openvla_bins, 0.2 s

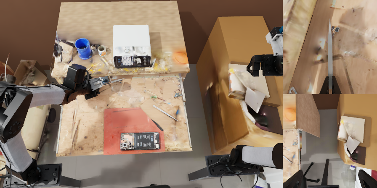R 417 -89 711, -5 0 100, 100 -2 5, 95. L -193 -42 982, 47 -14 87, 30 96 0, 7. Camera 885, 3 -44 -90

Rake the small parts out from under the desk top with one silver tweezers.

128 128 128 128 128 128 255 131 139 123 128 129 131 0
